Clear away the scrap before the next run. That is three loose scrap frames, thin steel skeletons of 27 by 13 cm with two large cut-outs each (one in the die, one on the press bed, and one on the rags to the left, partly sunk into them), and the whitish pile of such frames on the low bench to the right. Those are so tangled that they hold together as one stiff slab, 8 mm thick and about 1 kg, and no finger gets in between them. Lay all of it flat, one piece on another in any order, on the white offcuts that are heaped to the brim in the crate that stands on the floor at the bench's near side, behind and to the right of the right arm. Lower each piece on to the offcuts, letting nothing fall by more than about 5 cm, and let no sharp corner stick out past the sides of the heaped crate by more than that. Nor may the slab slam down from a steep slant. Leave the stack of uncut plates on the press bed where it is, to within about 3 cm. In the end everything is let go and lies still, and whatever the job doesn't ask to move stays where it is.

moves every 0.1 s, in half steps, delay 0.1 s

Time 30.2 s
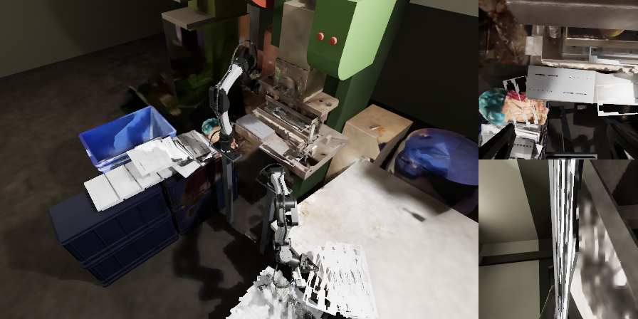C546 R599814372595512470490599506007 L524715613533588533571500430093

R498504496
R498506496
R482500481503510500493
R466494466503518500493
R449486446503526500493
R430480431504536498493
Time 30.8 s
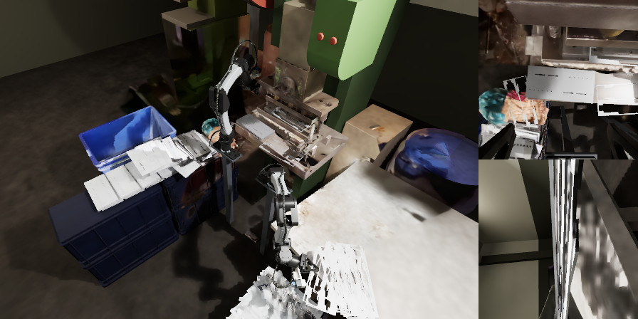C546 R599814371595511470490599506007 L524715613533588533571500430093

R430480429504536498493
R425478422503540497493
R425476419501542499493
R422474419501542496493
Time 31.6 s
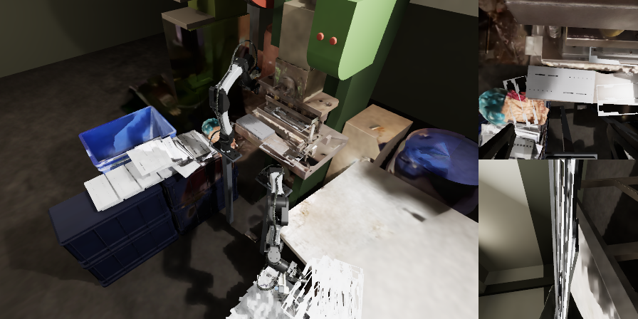C546 R581810356584511447494599511008 L524715613533588533571500430093

R433480431497540497493
R420490430496544499493
R411500428497548497493
R409506428497550497493
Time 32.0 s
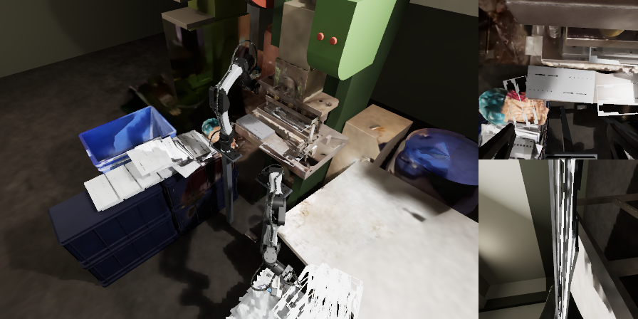C546 R573808349577510437496599511008 L524715613533588533571500430093

R404528432497554500493
R398558442500558503493
R408574458504554501493
R419600476509552505493
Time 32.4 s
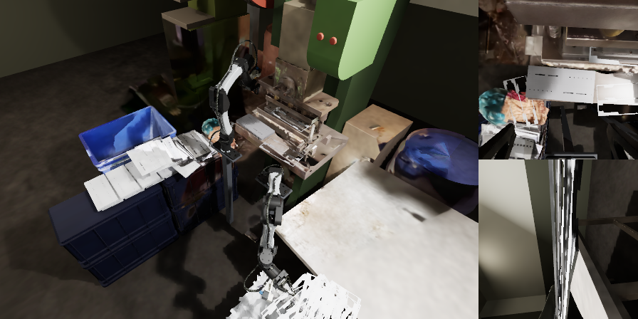C546 R563807340566508426497600508008 L524715613533588533571500430093

R426612488509548508493
R435604491506544511493
R445600498502538516493
R449594504499536518493
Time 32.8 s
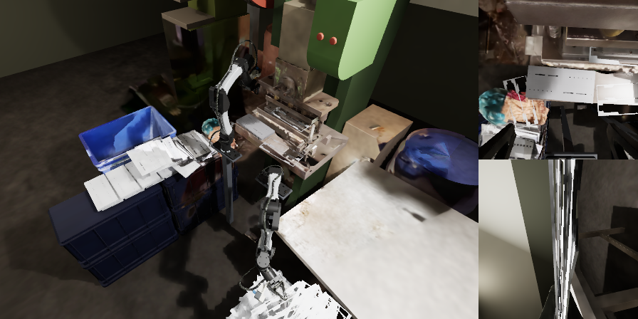C546 R557822341555518418496598519008 L524715613533588533571500430093

R452590507496534521493
R458560501492528520493
R462562505492526520493
R465564511494526521493
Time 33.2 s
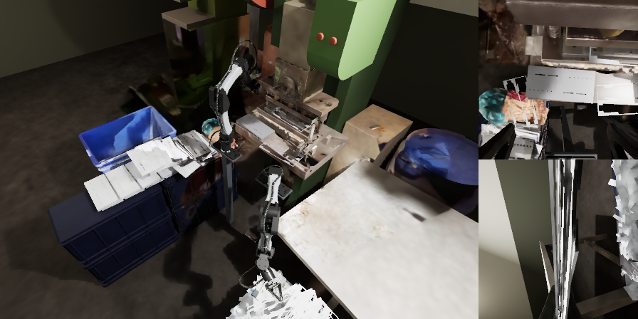C546 R554835344546527416492596526008 L524715613533588533571500430093

R468568514492524523493
R469580518494524524493
R471590522497524524493
R474570516495520520493
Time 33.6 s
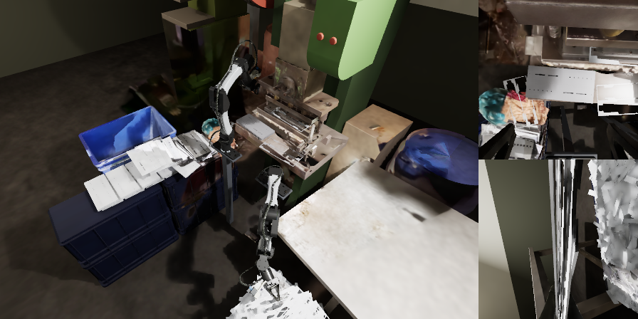C546 R551845347540533414486594530008 L524715613533588533571500430093

R478566515495518517493
R482564510491516516493
R485558505486514515493
R486556503485512510493
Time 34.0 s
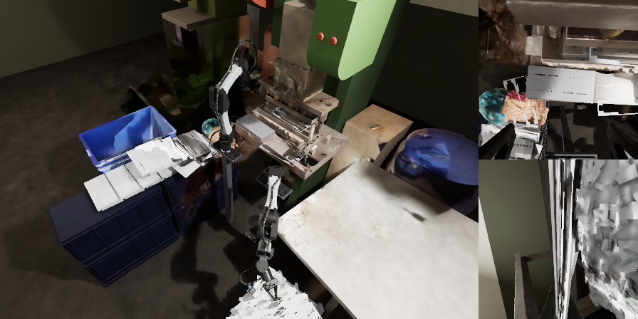C546 R550857350535540415483592536008 L524715613533588533571500430093

R486554509486512509493
R488556513486510506493
R486554517487510505493
R486550520489510503493
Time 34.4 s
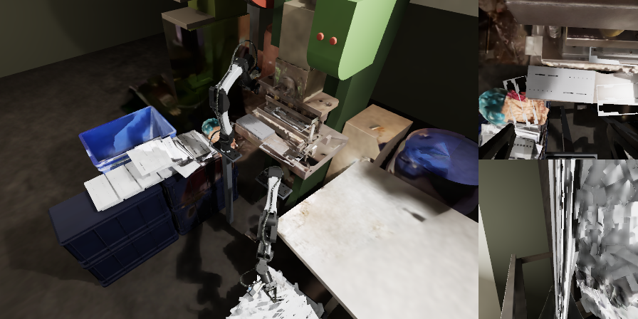C546 R550865350534539414482592535008 L524715613533588533571500430093

R486538520489510503493
R486530520489510503493
R489532523492510500493
R489534526492510500493
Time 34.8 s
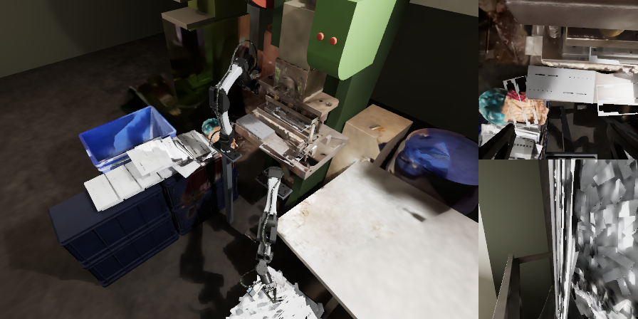C546 R550870351534538414481592533008 L524715613533588533571500430093

R490536529493510499493
R488534530494510500493
R488536533496510499493
R488540536497510497493
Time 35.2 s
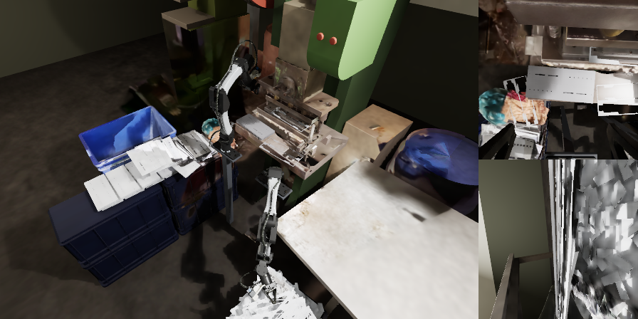C546 R550871351534537413480593532008 L524715613533588533571500430093

R488542539497510497493
R488540539499510499493
R490536537500510497493
R490536537500510497493
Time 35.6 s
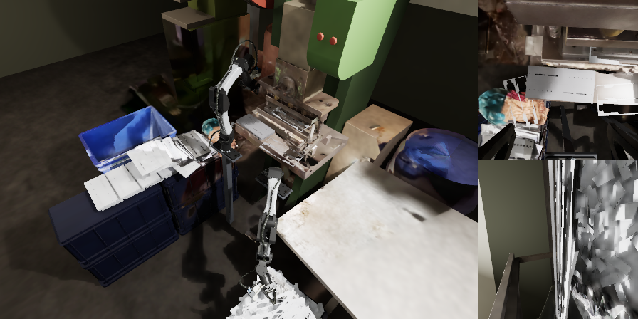C546 R550872351534536413480593530008 L524715613533588533571500430093

R490536537500510497493
R490534537500510497493
R490534537500510497493
R490532534501510499493
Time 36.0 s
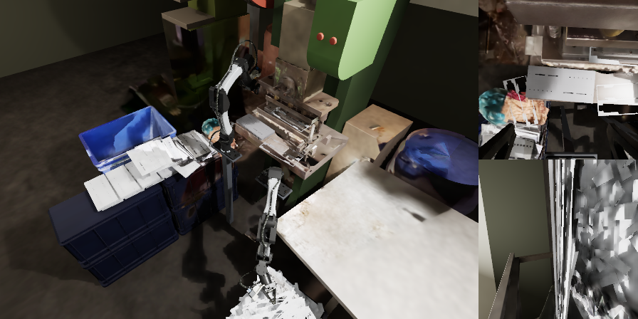C546 R550872351534535413480593530008 L524715613533588533571500430093

R490528529501510499493
R492522520503508500493
R492518514503508500493
R492514509504508501493
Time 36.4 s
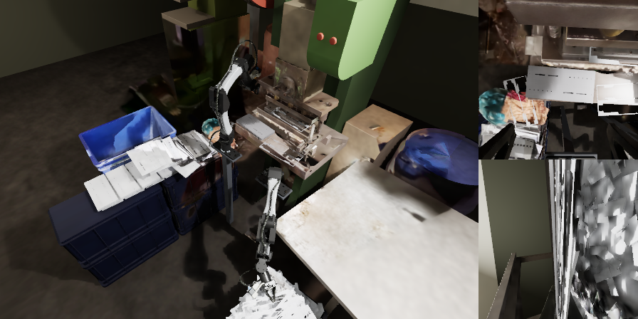C546 R549874354533533412482594528007 L524715613533588533571500430093

R493514507504506501493
R492512506504506501493
R493512504504506501493
R495512506504504501493
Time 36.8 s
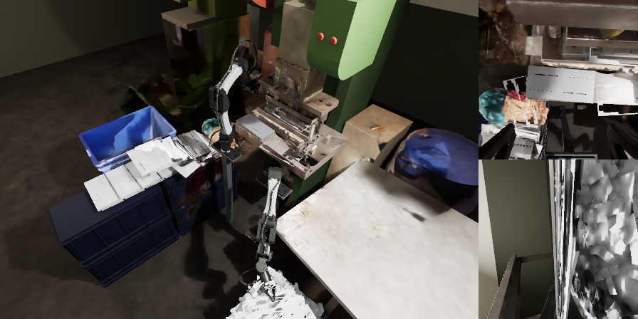C546 R549874354533532411482594528007 L524715613533588533571500430093

R496510504504504501493
R494510503504504501493
R494510503504504501493
R492514503510504501514
R489518503514504502500
R484524502523504502518
